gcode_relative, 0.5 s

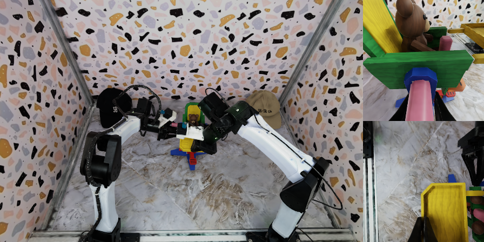R 257 2 249, 3 49 -87, 100 -6 0, 3. L 393 55 181, -6 -97 -25, -100 6 -1, 28. Camera -139 70 867, 65 -3 -76, -2 -100 3

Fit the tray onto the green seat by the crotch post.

T1 G91 G1 X4.0 Y-0.8 Z0.9 A0.0 B0.0 C0.1 S0.0
T2 G91 G1 X0.0 Y0.0 Z0.0 A0.0 B0.0 C0.0 S14.8
